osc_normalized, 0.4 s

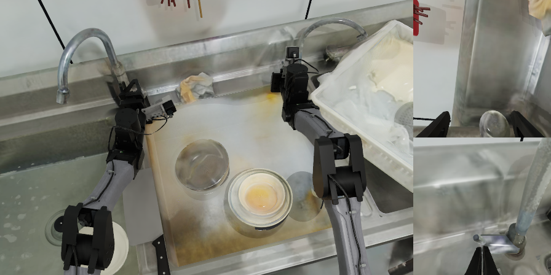R 726 -412 143, 93 -24 -29, -25 -97 1, 3. L 724 50 171, 97 -24 -2, -6 -16 -98, 74. Camera 6 -5 988, 53 -10 -84, -23 -97 -2

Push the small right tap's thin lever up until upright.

[0.000, 0.000, 0.000, 0.000, 0.000, 0.000, 0.92, 0.002, 0.001, -0.019, 0.007, 0.001, 0.002, -0.63]
